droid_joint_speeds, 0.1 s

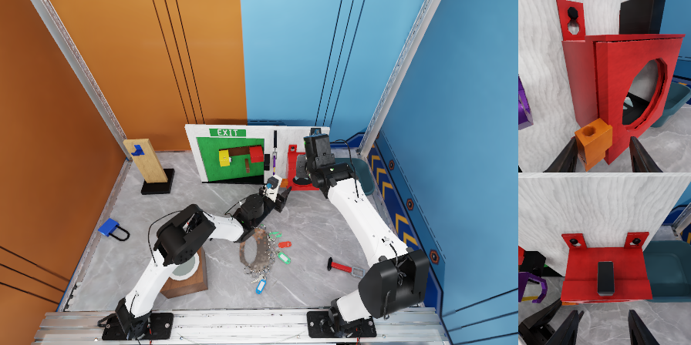R joints 15 85 83 -38 14 13, 422 -230 278, 77 -4 -64, -5 -100 -1, 46. L joints -50 137 79 59 -9 0, 438 -158 132, 76 -64 1, -64 -76 -1, 48. Camera -123 -69 888, 64 0 -77, -1 -100 -1

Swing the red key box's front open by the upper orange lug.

[0.00, 0.00, 0.00, 0.00, 0.00, 0.00, 0.52, -0.20, -0.07, -0.13, 0.09, -0.21, 0.00, 0.49]
